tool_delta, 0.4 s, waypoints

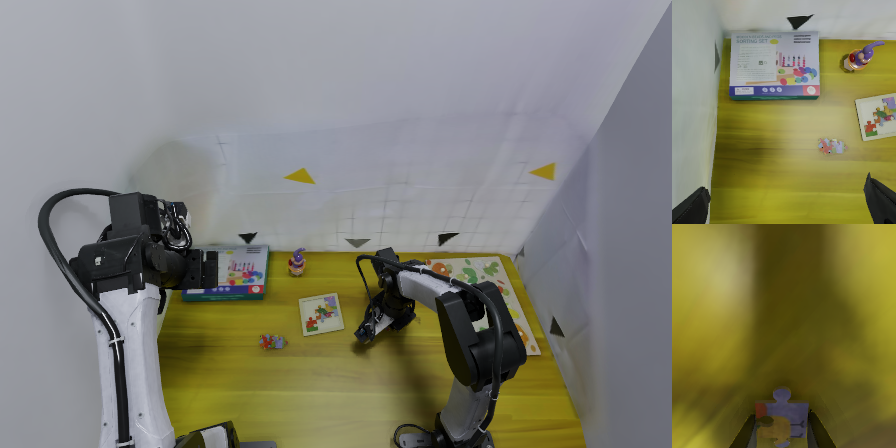R 153 890 377, -1 100 1, -64 -1 77, 28. L -266 579 342, -3 88 48, 100 0 5, 92. Camera 903, 1 78 62, 100 -2 0

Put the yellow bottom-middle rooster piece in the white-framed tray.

R504537474493498505496 L500500500500500500500
